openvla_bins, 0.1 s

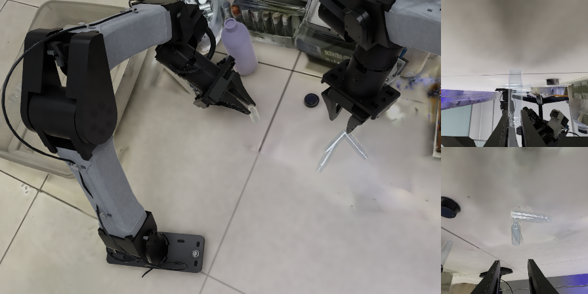R 210 -44 624, -2 57 82, 65 63 -42, 34. L 52 -79 707, 80 53 28, 51 -85 15, 16. Camera 696, -26 -31 -91

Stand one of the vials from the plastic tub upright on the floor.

130 132 135 128 129 128 92 128 128 128 128 128 128 2
